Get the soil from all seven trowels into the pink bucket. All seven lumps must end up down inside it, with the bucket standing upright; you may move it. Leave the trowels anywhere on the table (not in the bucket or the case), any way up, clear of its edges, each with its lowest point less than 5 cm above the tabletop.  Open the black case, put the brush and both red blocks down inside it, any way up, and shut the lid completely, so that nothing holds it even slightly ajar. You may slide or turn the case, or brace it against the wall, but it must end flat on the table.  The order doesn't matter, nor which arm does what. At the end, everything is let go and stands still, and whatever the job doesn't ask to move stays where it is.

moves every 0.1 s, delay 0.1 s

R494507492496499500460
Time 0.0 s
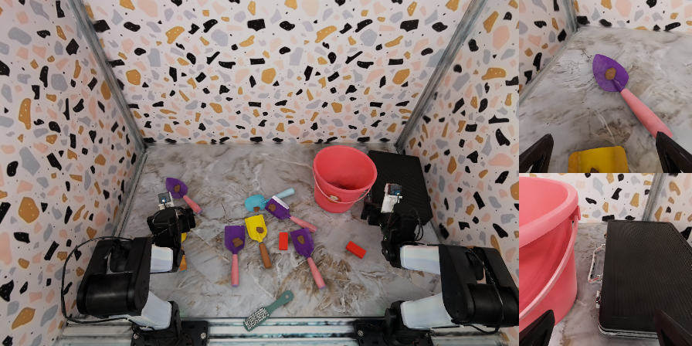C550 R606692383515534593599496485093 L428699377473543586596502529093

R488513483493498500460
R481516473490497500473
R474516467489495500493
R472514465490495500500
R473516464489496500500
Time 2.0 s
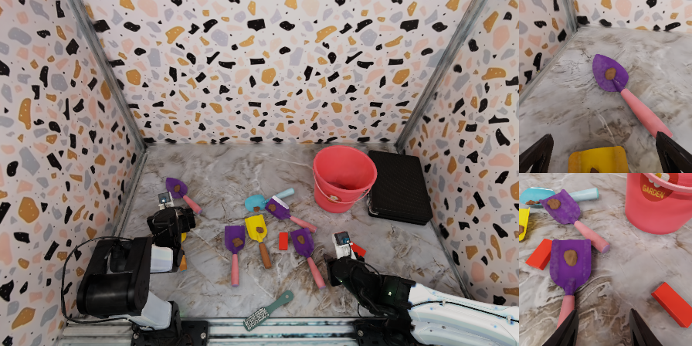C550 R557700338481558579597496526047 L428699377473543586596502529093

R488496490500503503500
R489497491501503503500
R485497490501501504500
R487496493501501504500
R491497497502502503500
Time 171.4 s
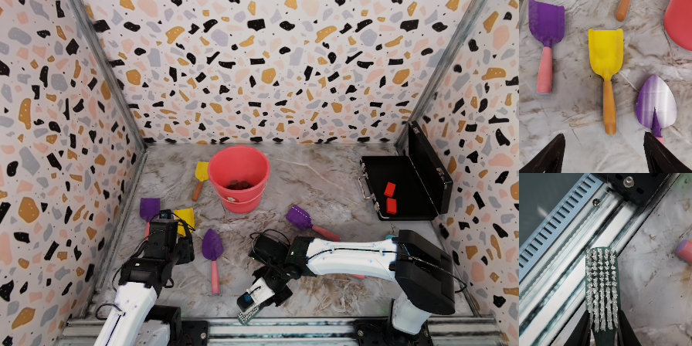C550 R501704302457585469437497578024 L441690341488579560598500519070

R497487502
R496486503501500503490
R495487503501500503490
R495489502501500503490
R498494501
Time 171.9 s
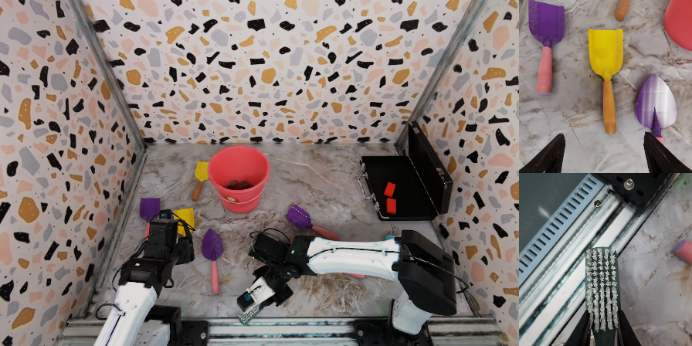C550 R501702302457585469437497578024 L441690341488579560598500519070

hold
hold
hold
R506496513500507500490
R513492526500513499490
R515491529500515499490
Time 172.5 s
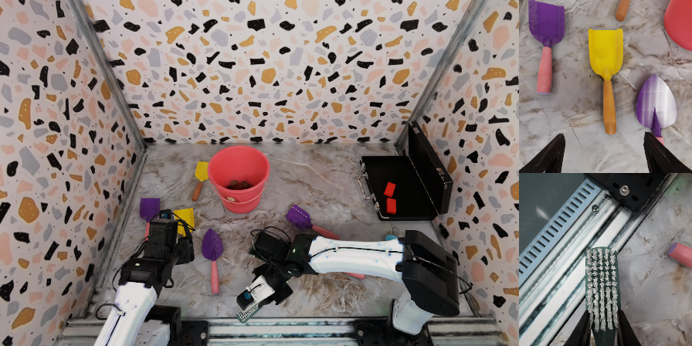C550 R501700303455584470439495579024 L441690341488579560598500519070

R518492533499518498490
R520495533499519496490
R517501524499515495490
R519501527500517496490
R521499531500519497490
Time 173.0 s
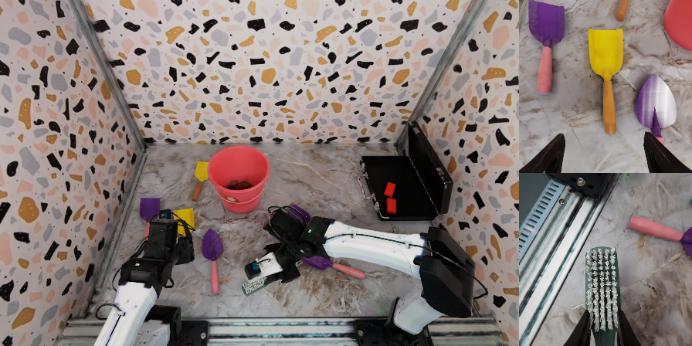C550 R506694316448583480456495590024 L441690341488579560598500519070

R518501525500516497490
R522501529501518497490
R524504530500519496490
R521506523500515496490
R524505528500517497490
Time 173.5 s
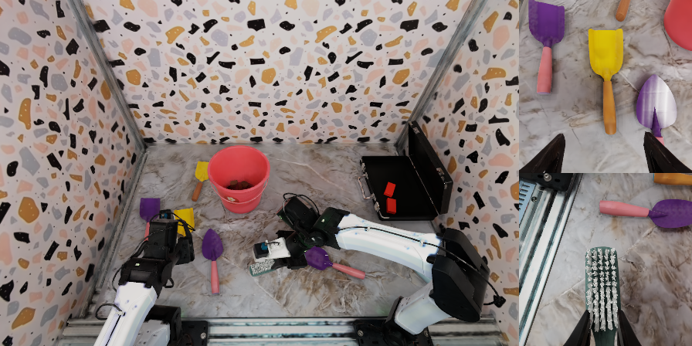C550 R512691327445583490474495597024 L441690341488579560598500519070

R527506529500519497490
R523507522500515497490
R525506526501517497490
R527507528501519498490
R522508522501515498490
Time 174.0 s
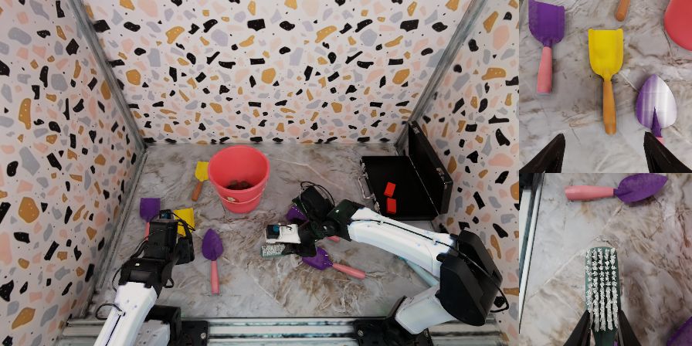C550 R520690337444583500493495600024 L441690341488579560598500519070

R525507527501518498490
R527507530501519498490
R522507523501515498490
R526508527502517498490
R528508528502518499490
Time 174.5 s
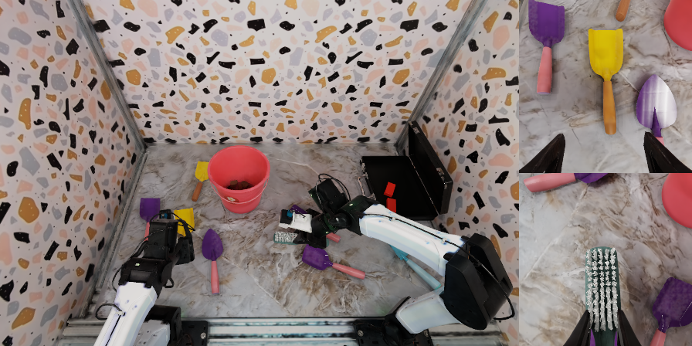C550 R530690346446583511513496599024 L441690341488579560598500519070

R523508522502515499490
R527507526502517498490
R529507529502518498490
R523507523501515498490
R528508526501517498490
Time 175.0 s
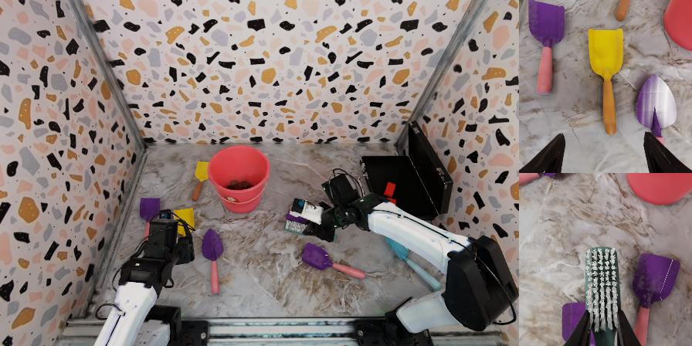C550 R537690354448583519529496596024 L441690341488579560598500519070

R530509527501519498490
R523509522501515499490
R528510525501517498490
R530510527501518498490
R524510522501515498490
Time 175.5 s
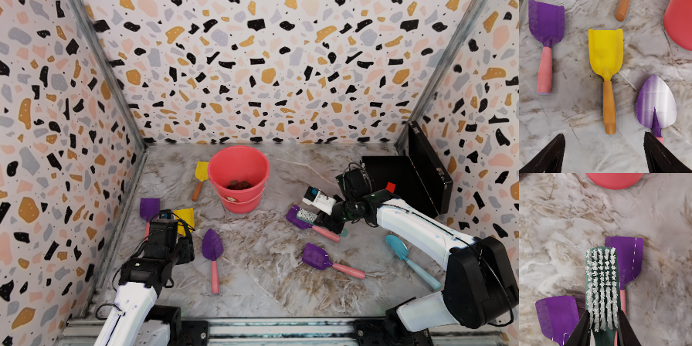C550 R548690363453583530548495588024 L441690341488579560598500519070

R528512526500518498490
R530513529500519498490
R525513524499516498490
R529512528500518498490
R531509531501519498490
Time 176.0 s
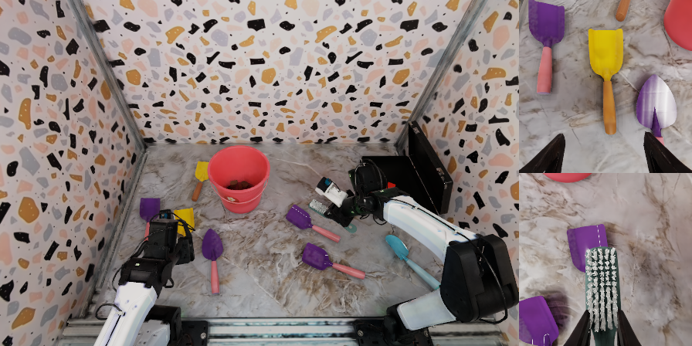C550 R559692371459583538564496577024 L441690341488579560598500519070

R524508527501515498490
R528506531501518498490
R531505534502519498490
R525504530502516498490
R530505532502518498490
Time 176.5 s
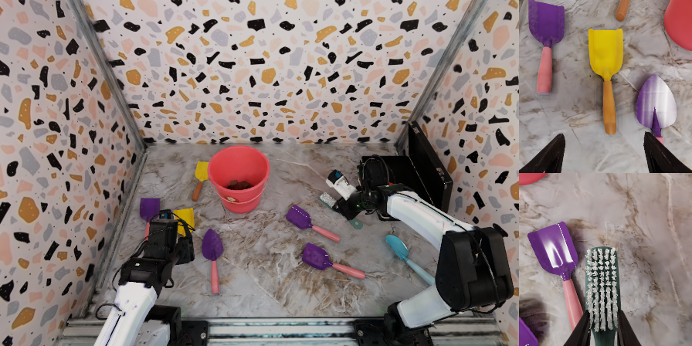C550 R568693379467584544577497564024 L441690341488579560598500519070

R532506533502520498490
R526505529502516498490
R530506531501518498490
R533506533501520498490
R528506528501517498490
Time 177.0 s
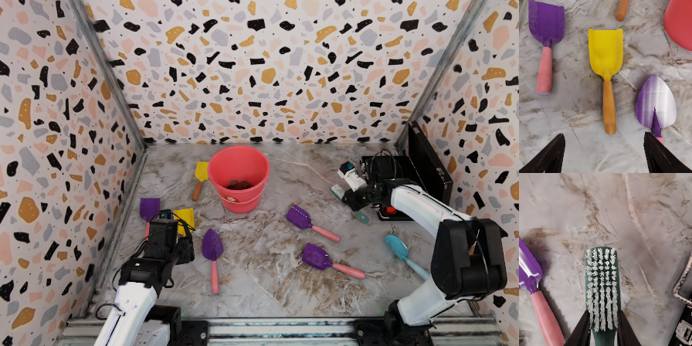C550 R578694387475584549587497549024 L441690341488579560598500519070

R532507529501519497490
R535507530501521497490
R529506527501517497490
R532508528501519498490
R536508530501521498490
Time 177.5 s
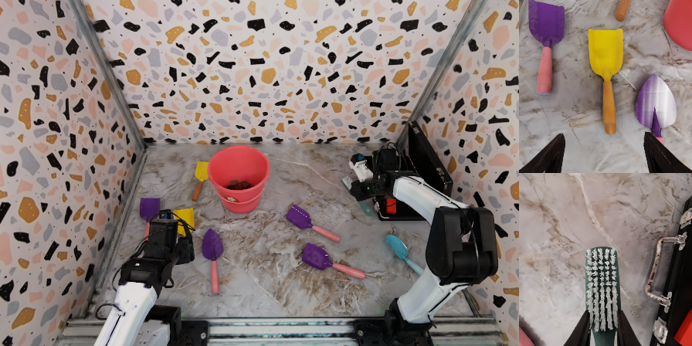C550 R588695395485584552595497532024 L441690341488579560598500519070

R530508526501518498490
R534509527500520497490
R536509528500521497490
R530508525500518497490
R533511524499519498490
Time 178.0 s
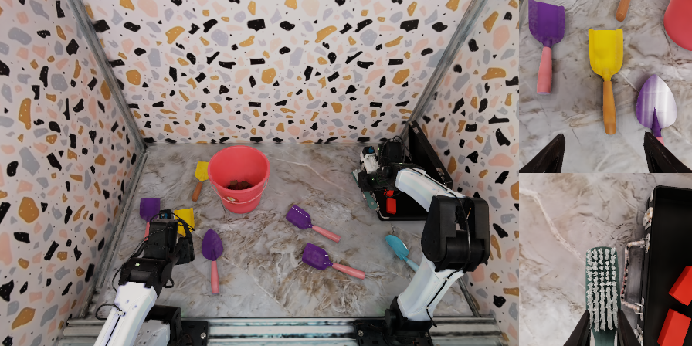C550 R598695405495584554599497513023 L441690341488579560598500519070

R538513523498522498490
R532512520498518498490
R535513520497520497490
R537514521496522497490
R531513519497518497490
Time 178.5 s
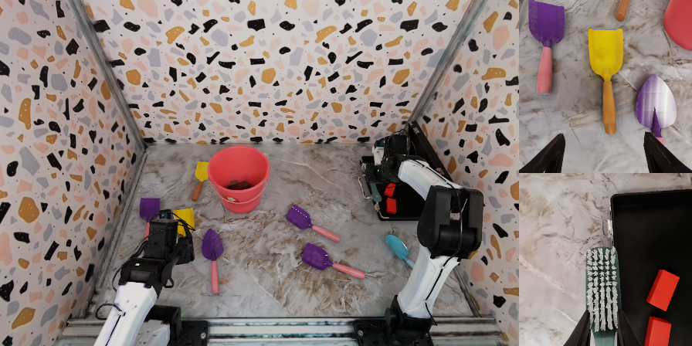C550 R608695413505584553600498493023 L441690341488579560598500519070

R534516518497520497490
R538517517495523497490
R533515515496519497490
R535516518497520497490
R537517517497521497490
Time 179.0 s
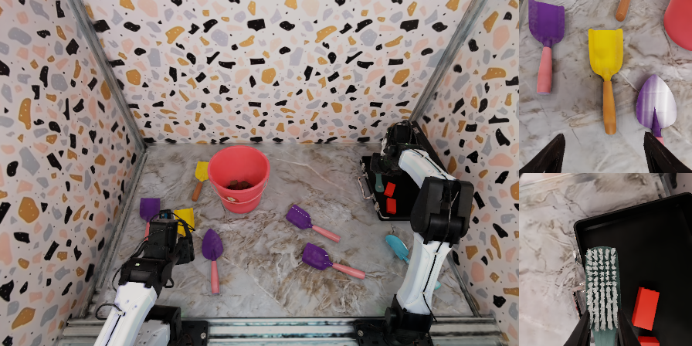C550 R617696422515585551597498476023 L441690341488579560598500519070

R531516516498518497490
R529519517500516497490
R529520516500516497490
R529524520502515497490
R526530518502513496490
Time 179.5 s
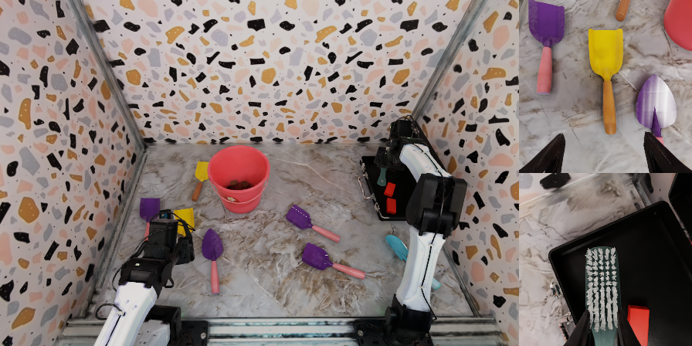C550 R626698430523584549591499459023 L441690341488579560598500519070

R521537510500510496490
R518537509500508496490
R516529508501506496490
R514525506501505496490
R512524505501505496490
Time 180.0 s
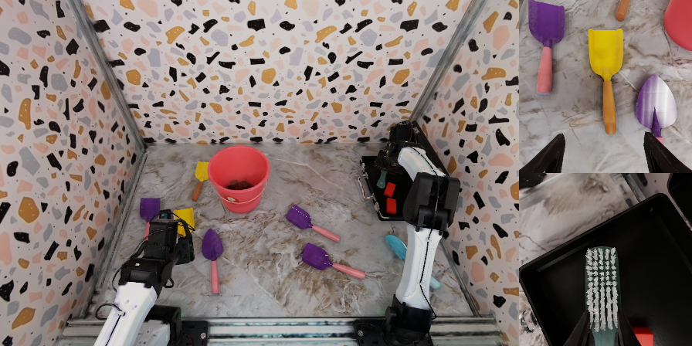C550 R631706432525585547589499454023 L441690341488579560598500519070

R511528503500505496490
R510532500499505496490
R510532499498505497490
R510531498497505497490
R510529499498505497490
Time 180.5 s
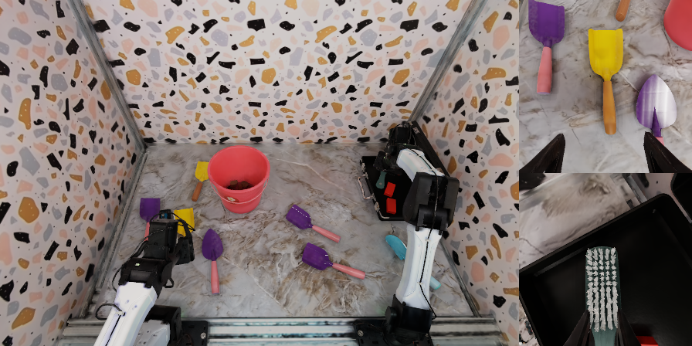C550 R631708433526584548589500454023 L441690341488579560598500519070

R510529499498505497490
R510528499498505496490
R509527498498504496490
R509526497497504496490
R510524497497505497524
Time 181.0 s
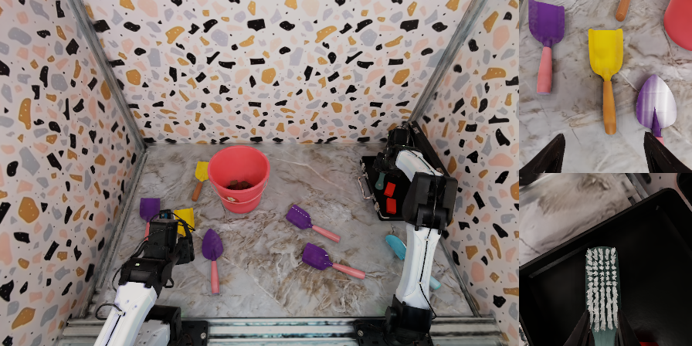C550 R631710433526584548588500453023 L441690341488579560598500519070

R510522498498505496524
R510521498498504496520
R510521498498504496500
R508520497498504497500
R505515497498503498500
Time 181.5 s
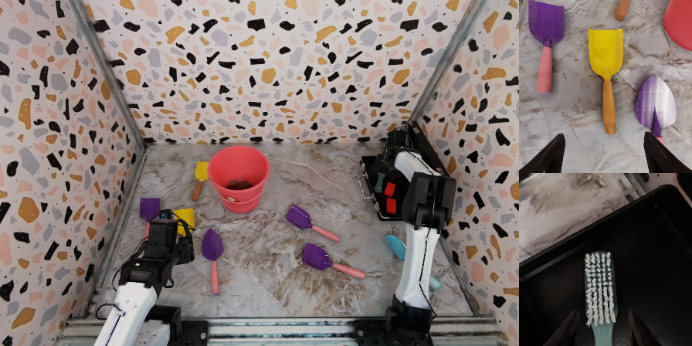C550 R632712434528583548588498452046 L441690341488579560598500519070

R503507498
R502499501
R501497501
R500497500
R499498500
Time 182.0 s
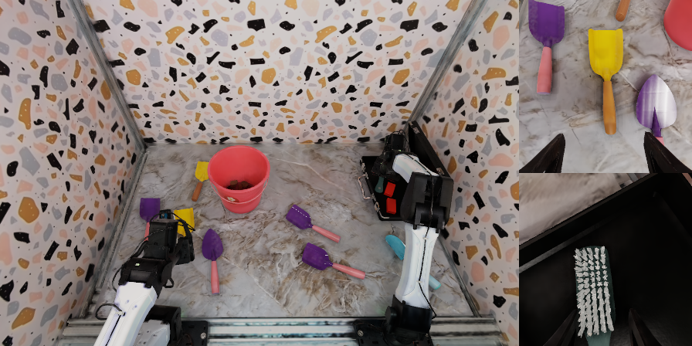C550 R633717433531584545586495450046 L441690341488579560598500519070

R499498500
R499498500
R500498500
R499498500
R499498500
R499498500
hold
hold
R499498500
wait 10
R500498501
R498489500500500500510
R496480499499500500510
R491463490495500501506
R487448483492500501500
R485428486497498500520
R483416490502497498520
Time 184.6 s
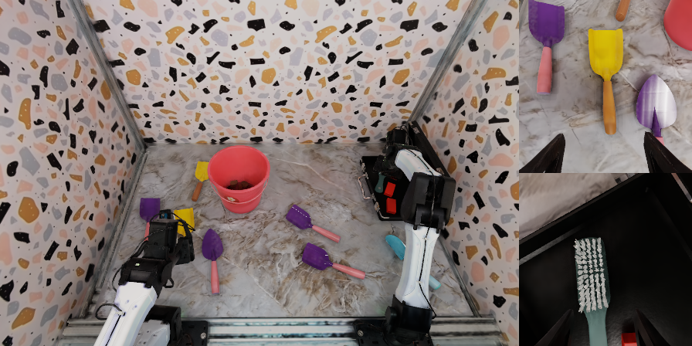C550 R632710429529587539586494450061 L441690341488579560598500519070

R486413488506494496511
R490416484508492495500
R494423473507489494500
R496430466506487493500
R499439462505486492500
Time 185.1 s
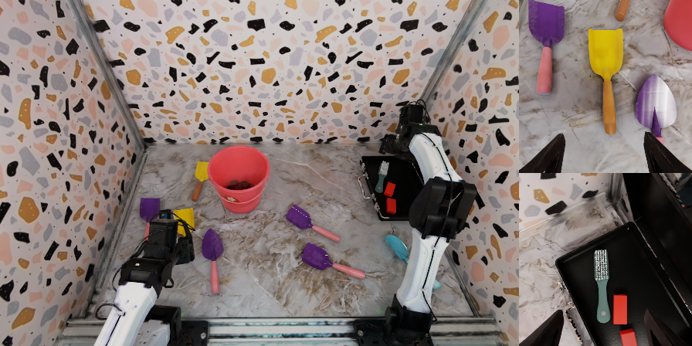C550 R629679426530582549589495454076 L441690341488579560598500519070

R502445464505485492500
R508454468505485492500
R512461474506485492500
R517470477507484491500
R520476480508483490500
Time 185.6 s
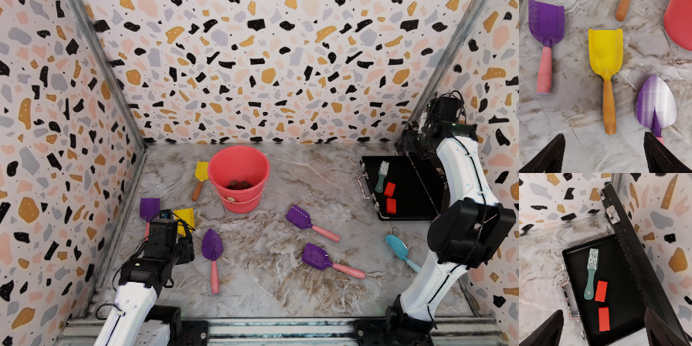C550 R631655409528575560594490468076 L441690341488579560598500519070

R526481483509483490500
R529483486510483489500
R529490490510484489500
R527496492509486489500
R521506499508489491500
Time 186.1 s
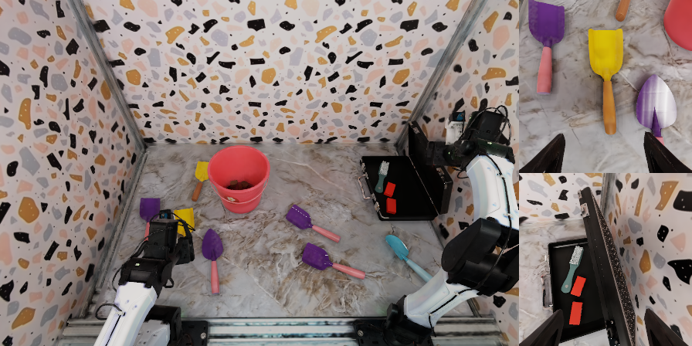C550 R645651397526569568597484480076 L441690341488579560598500519070

R515512504507491492500
R509519508506493494500
R507522509505495495500
R501519507505497497500
R496515506504498498500
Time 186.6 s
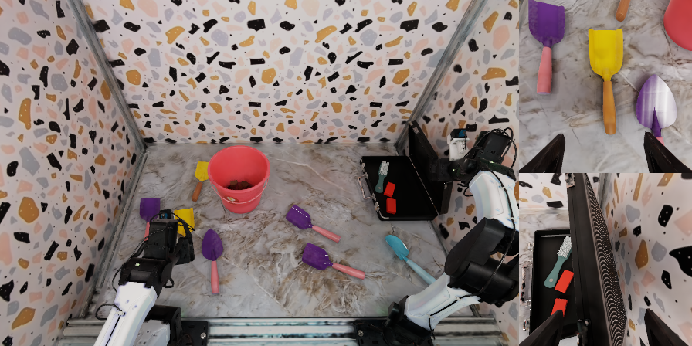C550 R650663394524568570597481485076 L441690341488579560598500519070

R488509506504499498500
R482503506505499498500
R477499507505500499500
R478497507505501499500
R480498507505502499500
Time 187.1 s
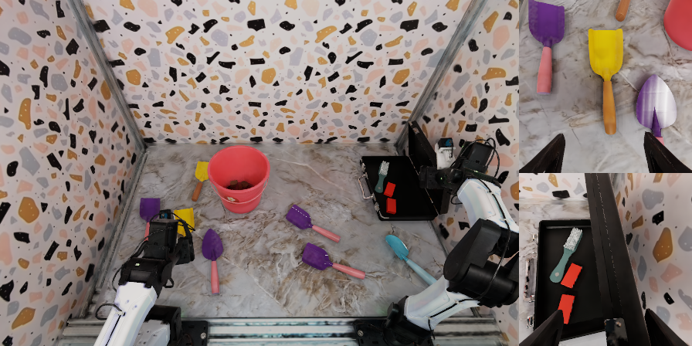C550 R644670394523568569597482486076 L441690341488579560598500519070

R476501507505502501500
R472505507504501502500
R469508507503501503500
R468510508503501504500
R468511508504502504500
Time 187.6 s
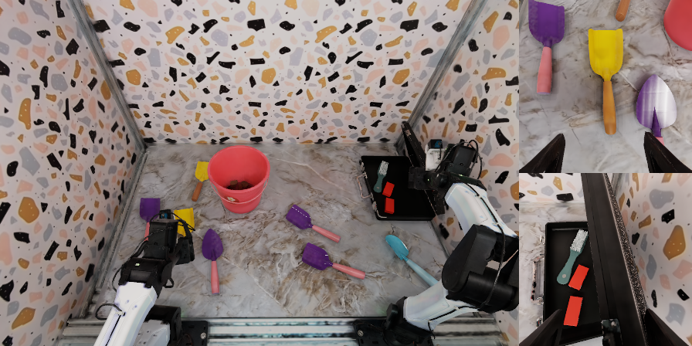C550 R637672394525567570597482483076 L441690341488579560598500519070

R468512508505502505500
R469513509505502505500
R469517510506503506500
R468520511506504506500
R469526510506504506500
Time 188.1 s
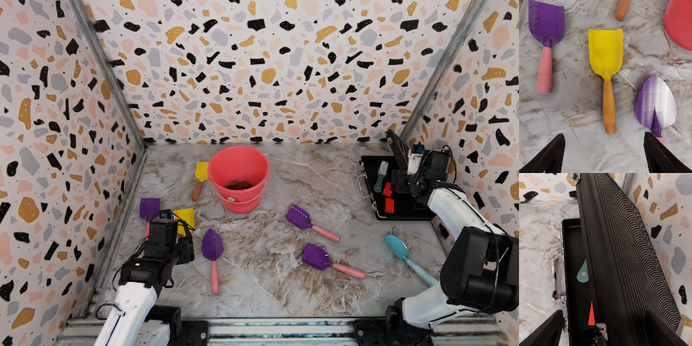C550 R625679395523567571597487480076 L441690341488579560598500519070

R471530509505504506500
R475535508503504506500
R478538507501504506500
R485530506501503505500
R489527504500503504500
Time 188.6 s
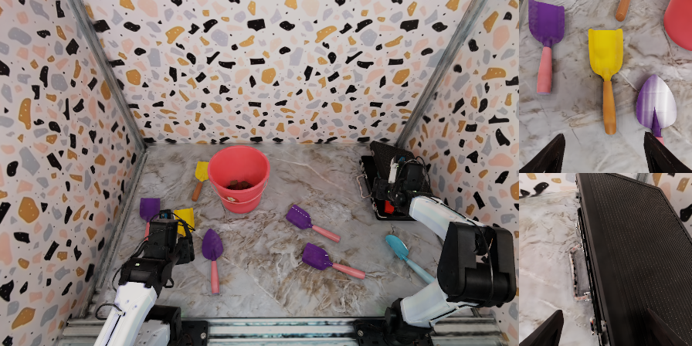C550 R614691396520567571597495477076 L441690341488579560598500519070

R492524503500503503500
R491525502499502503500
R491526500498502502500
R492524499497502502500
R494520500498502501500
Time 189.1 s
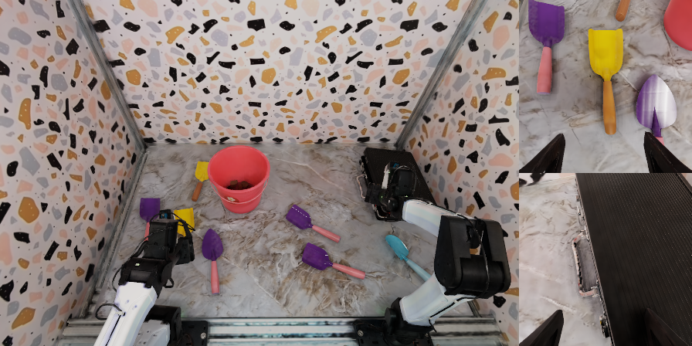C550 R611698395519569570597499475076 L441690341488579560598500519070

R495518500498501501500
R496518500
R496515500
R496516500498501500500
R495516499
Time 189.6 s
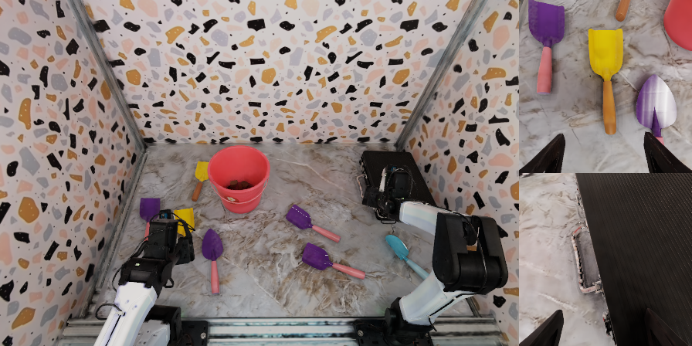C550 R610701394518571568597500474076 L441690341488579560598500519070

R495516500497501500500
R496514500
R498512500
R498511500
R498511500
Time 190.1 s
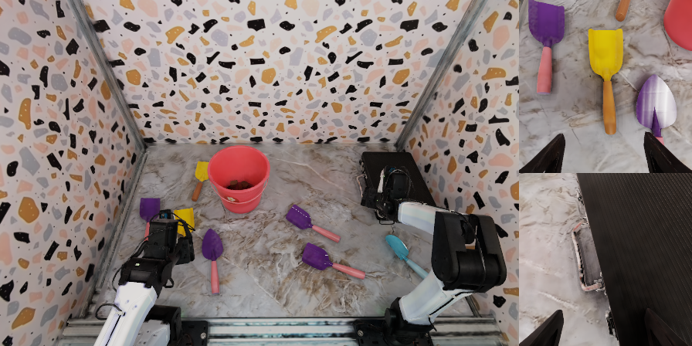C550 R609703394518571568597500474076 L441690341488579560598500519070

R498511499
R498510498
R498510496497500501500
R498510495496499501500
R498510494496499501500
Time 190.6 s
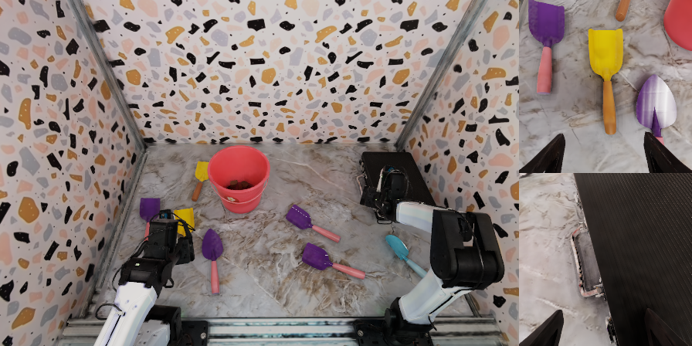C550 R610703396521569569596499473076 L441690341488579560598500519070

R498510494496499501500
R498510494496499502500
R497505487492499502500
R497501481488498502500
R503486478490498502500
R510471476493498502500
R519462476498498502500
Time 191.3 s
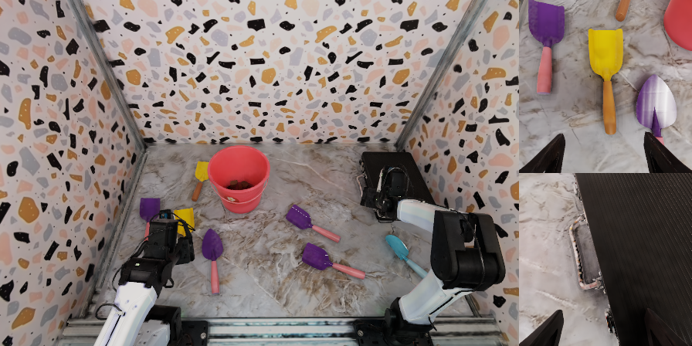C550 R609703392519575564596498473076 L441690341488579560598500519070

R527453483504498500500
R530450488507497498500
R528450489508496497500
R523455493508496497500
R517459496508496497500
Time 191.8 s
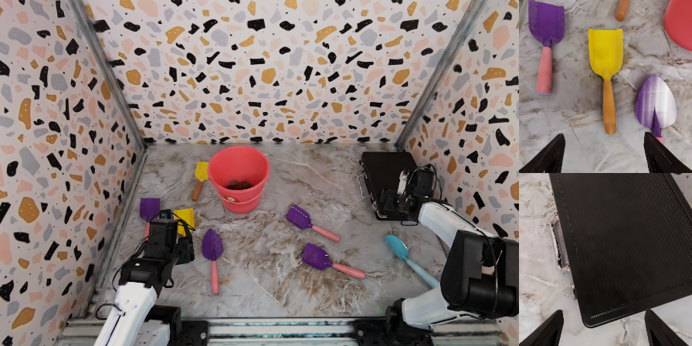C550 R620694383519577561595500470076 L441690341488579560598500519070

R509466502507496497500
R503471505507496497500
R502473506507496497500
R503473507508497496500
R503473507508497496500
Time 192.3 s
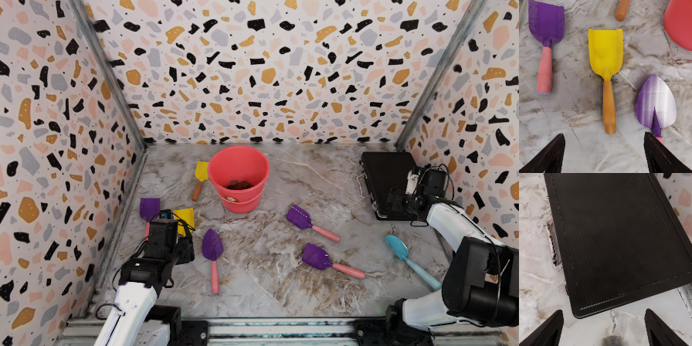C550 R623691381518577561596500471076 L441690341488579560598500519070

R504472507508498496500
R504475507508498497500
R503483506506499498500
R501494503
R501499502
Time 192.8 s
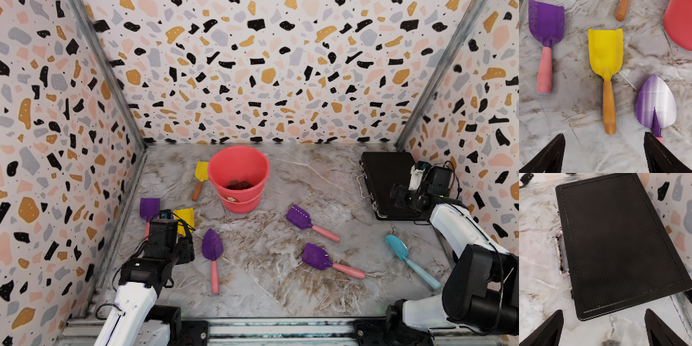C550 R623685383519573566596499473076 L441690341488579560598500519070

hold
hold
hold
hold
hold
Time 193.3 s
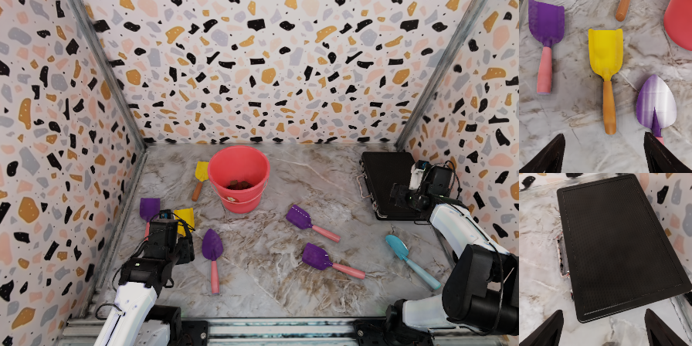C550 R624684383519572567596499474076 L441690341488579560598500519070

R500502499
R500502499
R500502499
R500502499
R499502499
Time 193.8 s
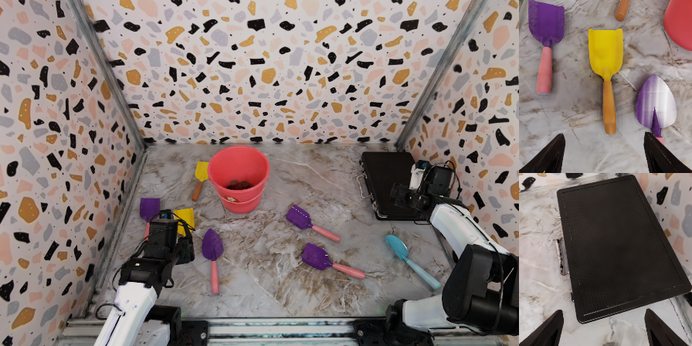C550 R624684383519572567596499474076 L441690341488579560598500519070

R499502499
R499502499
R500502499
R500502499
R500502499
